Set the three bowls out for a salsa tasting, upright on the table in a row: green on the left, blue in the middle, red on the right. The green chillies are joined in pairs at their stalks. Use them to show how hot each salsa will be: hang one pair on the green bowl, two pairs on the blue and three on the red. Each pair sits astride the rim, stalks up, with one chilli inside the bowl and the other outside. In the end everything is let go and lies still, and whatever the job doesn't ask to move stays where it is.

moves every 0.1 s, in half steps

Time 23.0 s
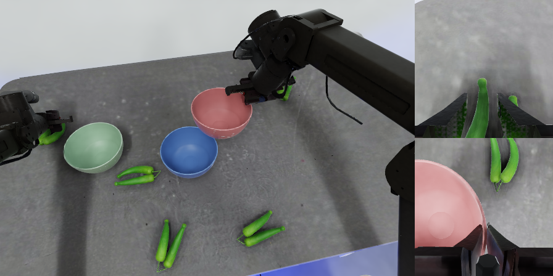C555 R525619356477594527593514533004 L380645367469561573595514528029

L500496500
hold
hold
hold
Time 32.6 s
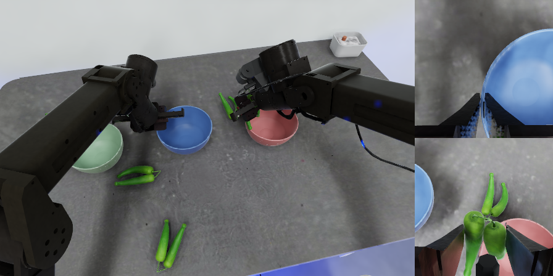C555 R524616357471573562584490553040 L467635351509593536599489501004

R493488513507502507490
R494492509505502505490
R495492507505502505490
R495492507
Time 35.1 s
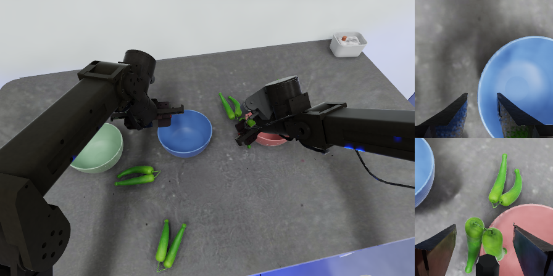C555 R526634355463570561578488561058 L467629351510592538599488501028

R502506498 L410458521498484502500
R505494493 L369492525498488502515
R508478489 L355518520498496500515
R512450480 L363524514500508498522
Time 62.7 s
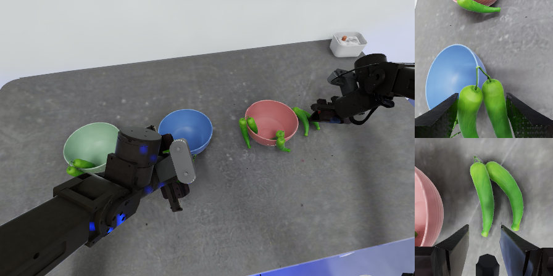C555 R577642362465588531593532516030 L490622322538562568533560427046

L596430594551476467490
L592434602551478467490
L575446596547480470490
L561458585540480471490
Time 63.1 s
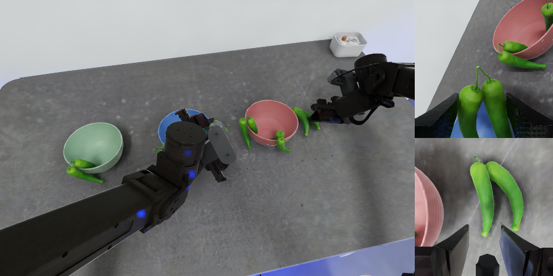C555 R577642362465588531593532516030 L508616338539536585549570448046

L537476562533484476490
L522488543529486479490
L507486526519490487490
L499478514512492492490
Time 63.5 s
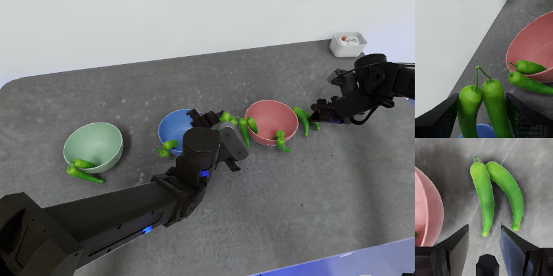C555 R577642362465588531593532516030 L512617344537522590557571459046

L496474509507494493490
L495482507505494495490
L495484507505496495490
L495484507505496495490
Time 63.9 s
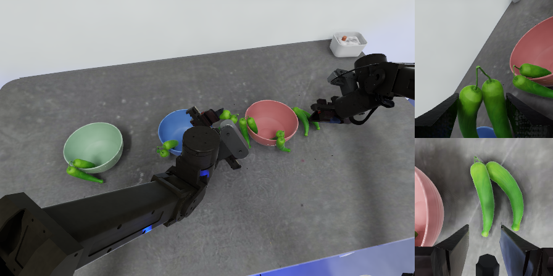C555 R577642362465588531593532516030 L512616344537520591558571460046

L495486505505496497490
L495492505
L497496504
hold
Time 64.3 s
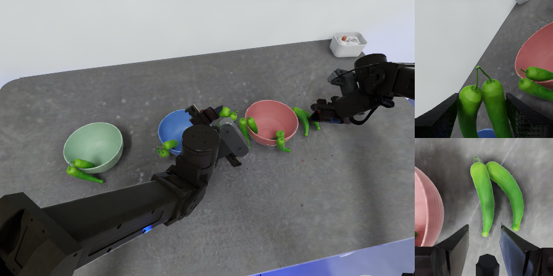C555 R577642362465588531593532516030 L512614345536519592560571462046

hold
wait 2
R495518505 L500520500
R492538509 L498540500
R489546512 L497558495
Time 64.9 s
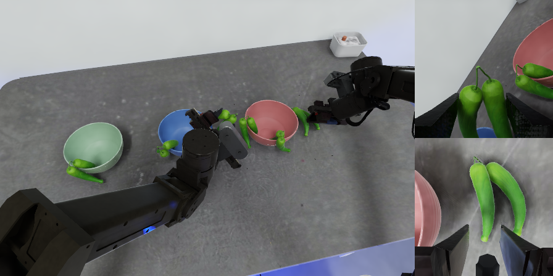C555 R575646363464588531593532517030 L512618345535518592560571463046

R490546510 L495564493
R492534509 L491550486496506499490
R495530507 L483538480494508499490
R497518504498504500496 L483526482493508495490
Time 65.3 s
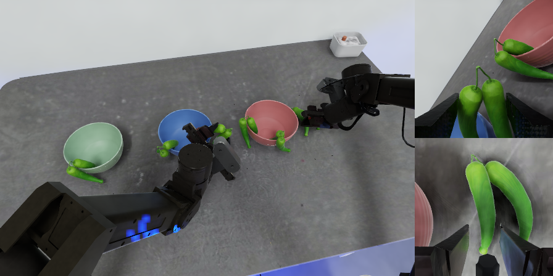C555 R574651365464588531593532518030 L509628343537521590559570459046

R500510500 L482520488494506491490
R502506498498504500471 L485516491494506491490
R504504499498502498473 L487516493494506491490
R504504499498502498487 L489514494493506493490
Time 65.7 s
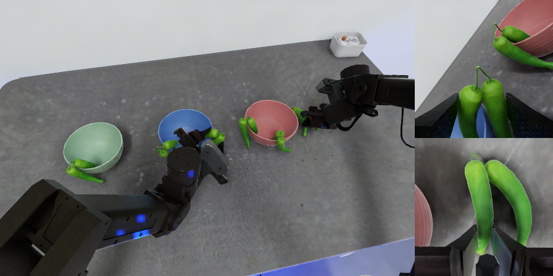C555 R573652365464588531593532517014 L505631342540523589562565456046

R504506499498502498486 L491514494495506493490
R502492500498502500486 L497510495497504495490
R502480500 L501504496
R512468492500494500490 L501504496498502500523
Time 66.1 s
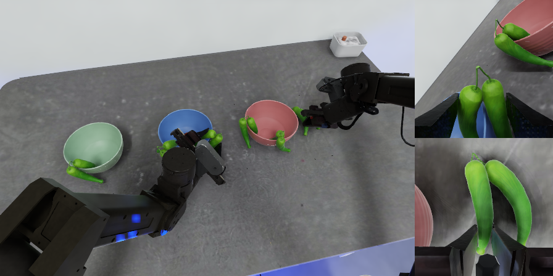C555 R574651365465589530593532516014 L504632342542522588563562454047

R522456484502486498490 L501506496498502502523
R552458463504476499490 L501506496498502502520
R574466445504470501490 L503506495498502502505
R596480425502466500490 L498498487
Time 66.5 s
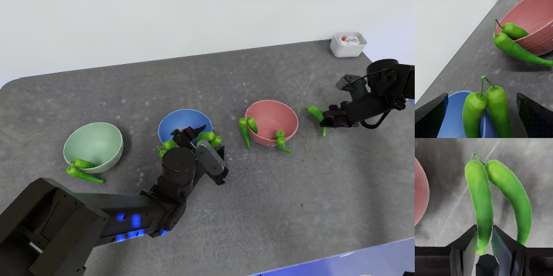C555 R585644358462589527591531528014 L504632342542523588563562454069

R602490416502462500490 L494488480
R600494416502460500490 L489470471
R598498417504460501490 L487460465
R579502428504464503490 L470448453495500503500
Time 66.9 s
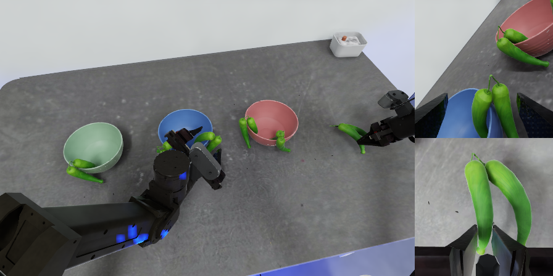C555 R606644343458589519584530546014 L501626336542524587563562453069

R569508440504466503490 L456438446489498506500
R543518456504470503490 L432438442482494509500
R531524465502474502490 L415448436477492512500
R514528480502482502490 L418466441478492510500
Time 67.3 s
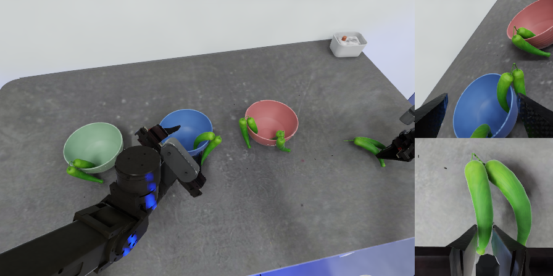C555 R616648335456589513575529559014 L488612325537532587562561450069

R504528489502490502490 L432478450482492509500
R497524495 L453490460489494506500
R496522497 L463490470493496503500
R496512497 L481494484
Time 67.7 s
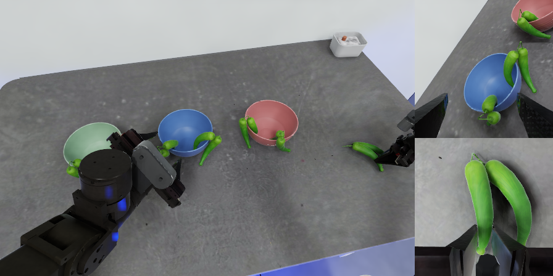C555 R616652335455589512574529561014 L479609319533539586562559449069

R496506497 L495498493
R496506497500500502518 L500500498
R496506497500498502518
R496504497498498502515
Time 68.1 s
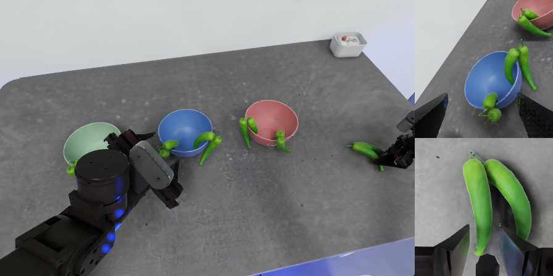C555 R616653335455589512574529561030 L479609318533539586562559449069

R495500495
R501488496
R505478497
R511468496
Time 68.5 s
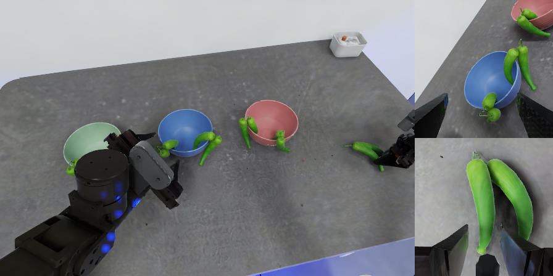C555 R616651334455588511573530561031 L479609318533540586562559449069

R513464494
R509474496
R503486496
R500494498
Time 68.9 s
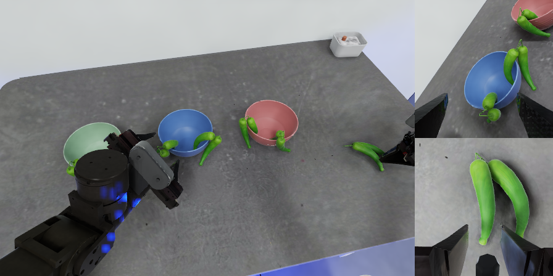C555 R618648334454588511573530561031 L479609318533540586562559449069

R502494500
R502494500
R502494500
R502496500
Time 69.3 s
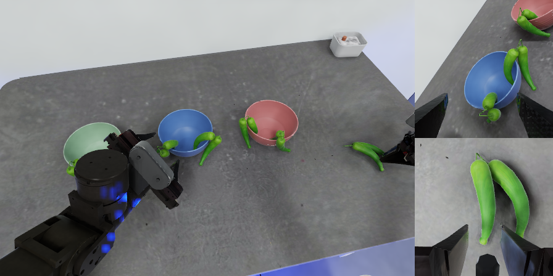C555 R618647334454588511573530561031 L479609318533540586562559449069

hold
hold
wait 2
R502486500497506485500
R504470499492512470500
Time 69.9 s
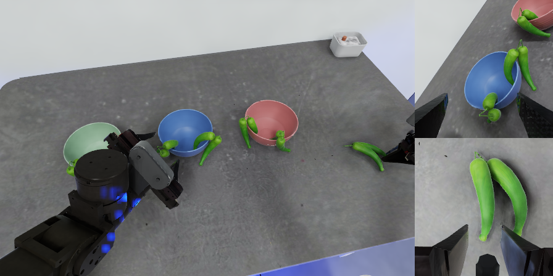C555 R618645334460591511575526560031 L479609318533539586562559449069

R502472502490512467500
R502486500489512471500
R502500498493510484500
R502502500497506493500
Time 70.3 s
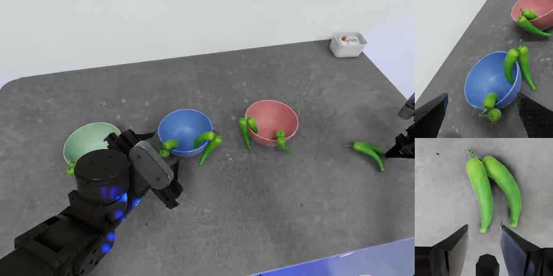C555 R619642334475596508582517555031 L479609318533539586562559449069

hold
hold
hold
hold
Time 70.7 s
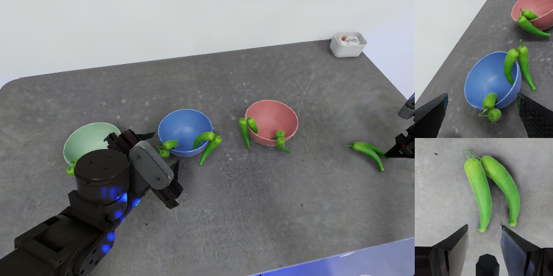C555 R619642334475596508582517555031 L479609318533539586562559449069

hold
hold
hold
R494522501496500497500
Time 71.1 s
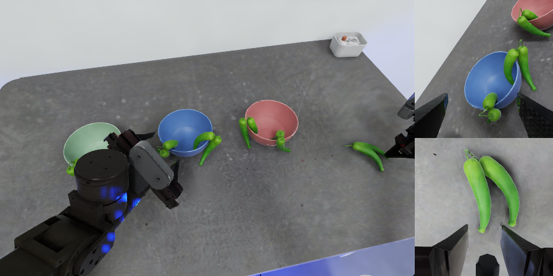C555 R619642334475597508582516554031 L479609318533539586562559449069

R489540504495498497500
R489548504
R493544503
R497534504
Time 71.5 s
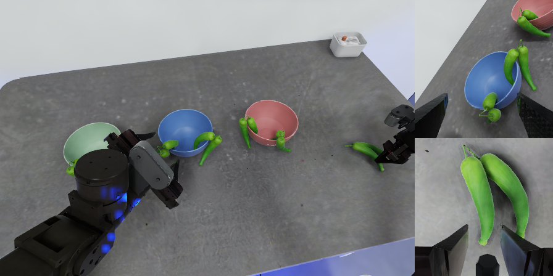C555 R617650334476597506582517555031 L479609318533539586562559449069

R497526504
R499514504500500498494
R500506502500500500494
R500502500500500500470
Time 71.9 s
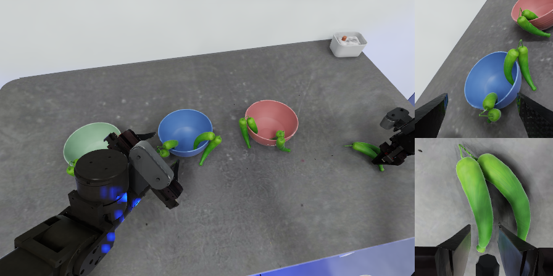C555 R616652335477597506582516555020 L479609318533539586562559449069

R500502500500500500473
R500500500500500500487
R500500500500500500487
R500490500500500500487
R500478500
R500474482501500504490
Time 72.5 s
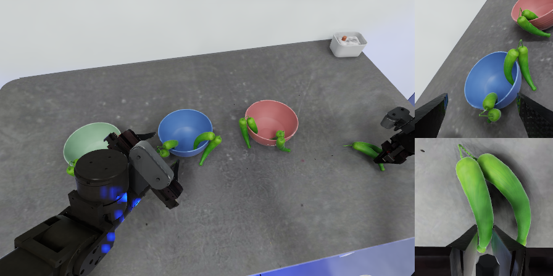C555 R616651334477597506582516555014 L479609318533539586562559449069

R500476467503502505490
R500496469503502507490
R498514481503498505490
R497518495504498503490
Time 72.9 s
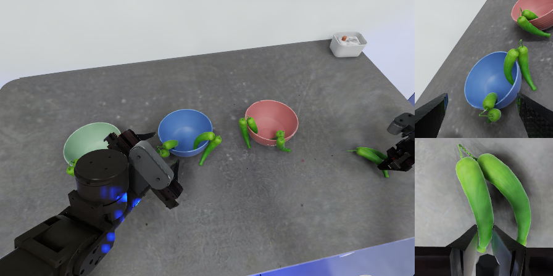C555 R616651329475597506582518553014 L479609318533539586562559449069

R500516502
R499508504
R498504502
R498500502502498502519
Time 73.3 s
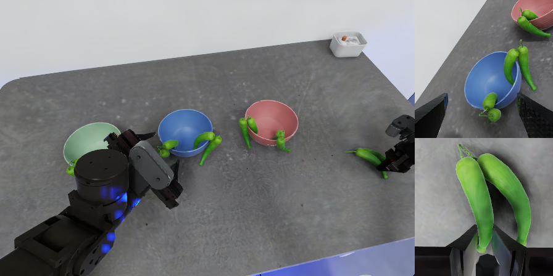C555 R617653329475597507582518554015 L479609318533539586562559449069

R498500500502498502519
R498500502502498502514
R500500500
R502490500
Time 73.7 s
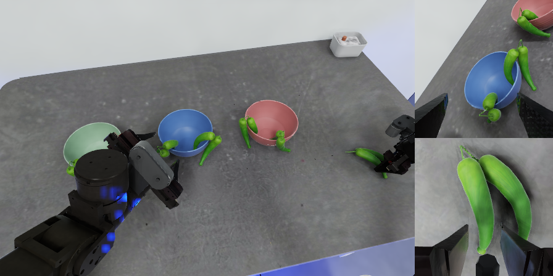C555 R616653329474596507582518554031 L479609318533539586562559449069

R504478499
R506468499
R508460500
R504472499
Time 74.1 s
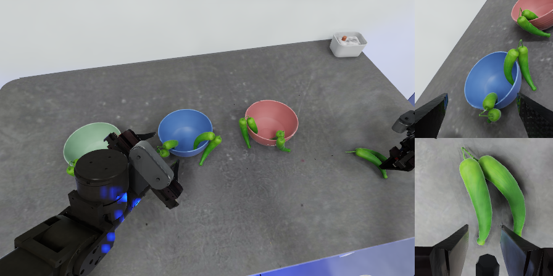C555 R618648329474596507582518554031 L479609318533539586562559449069

R500486498
R500494498
R500494500
R500494500
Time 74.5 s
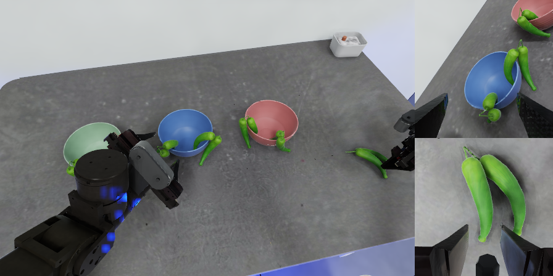C555 R618647329474596507582518554031 L479609318533539586562559449069

R500494502
hold
hold
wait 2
R500486502491500492500
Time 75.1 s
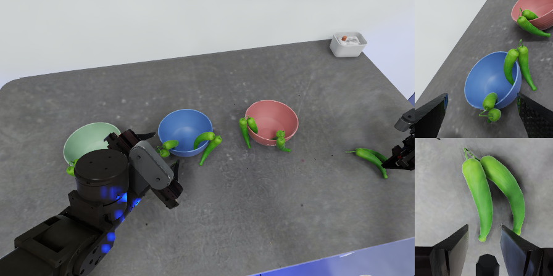C555 R618646329474596507582518555031 L479609318533539586562559449069

R502474502482498486500
R504478499477498483500
R504488491475500483500
R502498488482502488500
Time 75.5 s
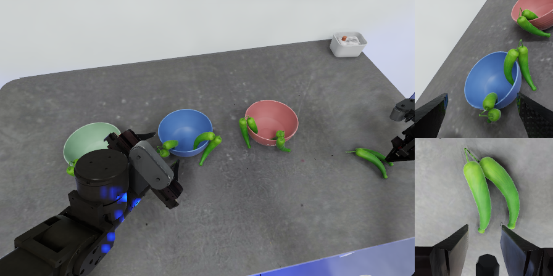C555 R618641330483599497582516555031 L479609318533539586562559449069

R502502492491502494500
R505506495
R505506497
R505506497
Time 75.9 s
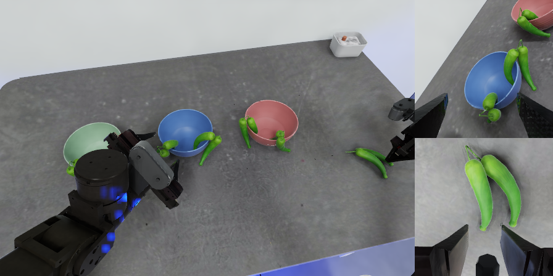C555 R618641330484599495582516555031 L479609318533539586562559449069

R505506497
R503504496
hold
hold
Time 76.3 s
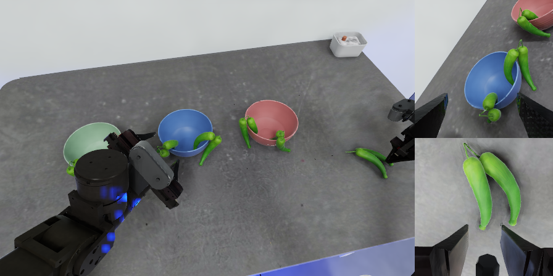C555 R618642329485599494583516554031 L479609318533539586562559449069

hold
R498522500498500500500
R494540499496500499500
R494548499
R493542503
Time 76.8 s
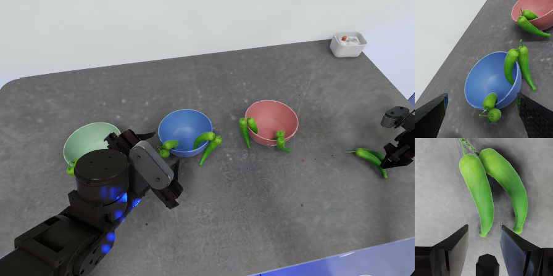C555 R617648328485599492583517553031 L479609318533539586562559449069

R495534503
R495528503
R497514504500498498495
R497506504500498498495
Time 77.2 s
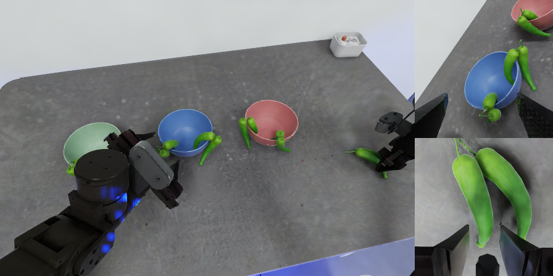C555 R617653329486599492583517553028 L479609318533539586562559449069

R498500502500498500470
R500500502502500500473
R500500502502500500487
R500500502502500500487
R498490502500500500487
R500478502
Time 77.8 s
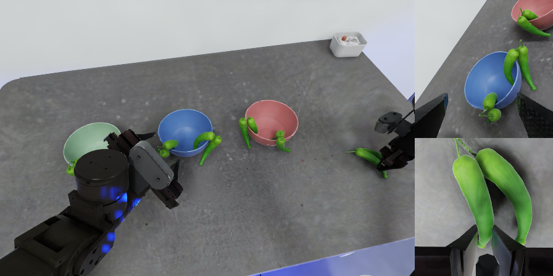C555 R617652329486599492583517553014 L479609318533539586562559449069

R498484502502500502490
R496496501505500505490
R496510501503500507490
R498514502
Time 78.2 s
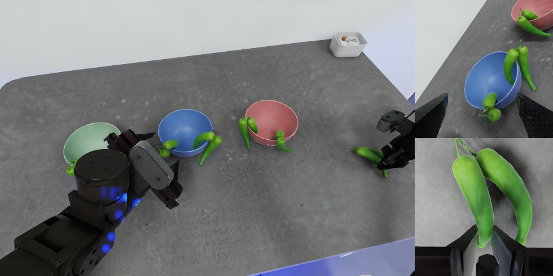C555 R617652329484598493583518553014 L479609318533539586562559449069

R498510502
R498504502
R498502502502498500519
R498502500502498500519
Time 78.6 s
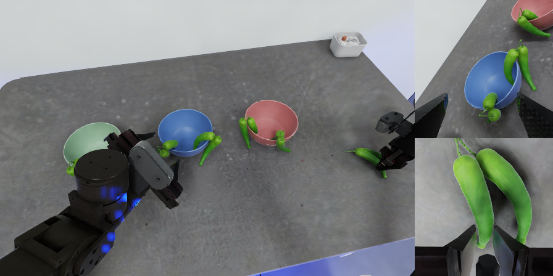C555 R617653329484598493583518553023 L479609318533539586562559449069

R498500500502498500514
hold
R500486502
R502478502
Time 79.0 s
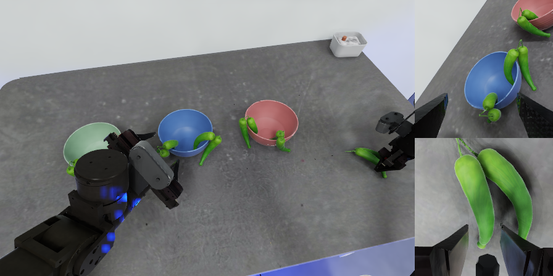C555 R617652329484598493583517554031 L479609318533539586562559449069

R504468503
R506462501
R502474498
R501488496
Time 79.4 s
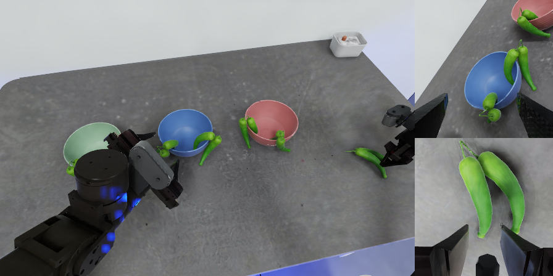C555 R617647329484598494583517554031 L479609318533539586562559449069

hold
hold
hold
R502480500
R504460503498502498500
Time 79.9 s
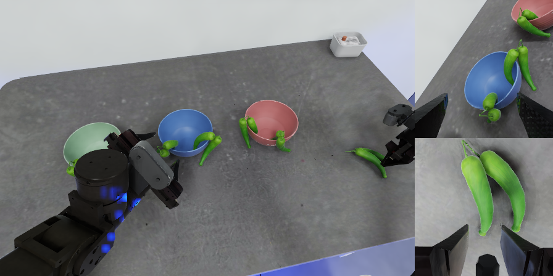C555 R618645330484598493582517554031 L479609318533539586562559449069

R504468503
R502486498
hold
hold
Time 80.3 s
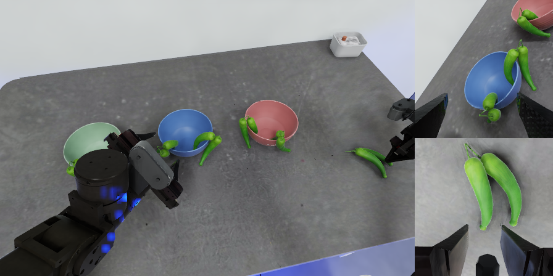C555 R618642330484598494583517554031 L479609318533539586562559449069

hold
hold
hold
hold
hold
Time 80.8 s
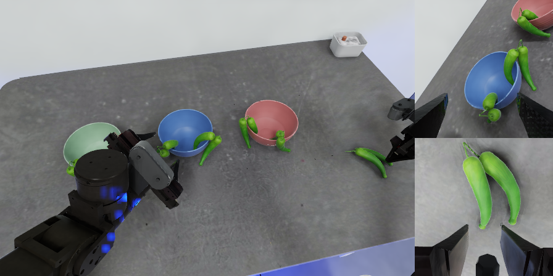C555 R618642330485599493583517553031 L479609318533539586562559449069

hold
R496522499498500498500
R494542499
R494548499
R498542502
